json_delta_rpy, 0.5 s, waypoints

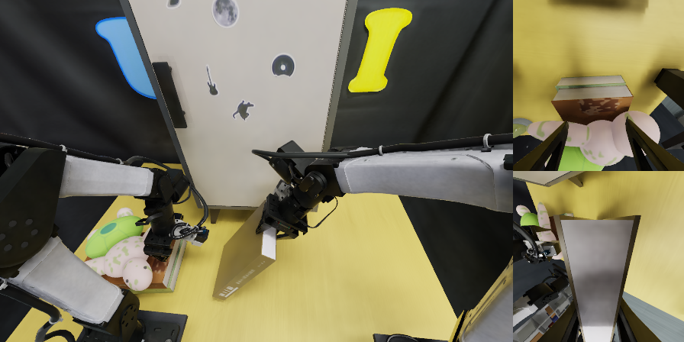R 214 33 239, -7 55 -83, -2 -84 -55, 37. L 216 319 144, -6 20 -98, -100 -7 4, 74. Camera -82 -2 702, 74 12 -66, 10 -99 -6

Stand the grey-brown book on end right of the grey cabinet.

{"right": {"position": {"x": 9.1, "y": -78.0, "z": 27.0}, "rotation": {"roll": -16.1, "pitch": -3.9, "yaw": 0.7}, "grip": 0.34}, "left": {"position": {"x": 1.7, "y": -11.4, "z": 57.3}, "rotation": {"roll": -0.2, "pitch": -1.8, "yaw": 0.7}, "grip": 0.82}}
